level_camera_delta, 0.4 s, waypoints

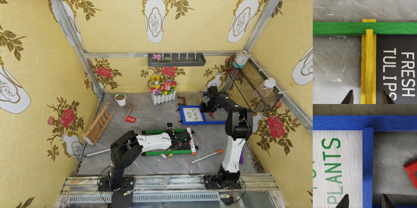R 360 809 611, -7 97 25, 100 6 4, 41. L 75 819 376, -3 86 50, 100 0 5, 36. Camera 889, -1 76 65, 100 1 0

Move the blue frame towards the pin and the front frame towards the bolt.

R500536513500501500499 L502532518500500500499
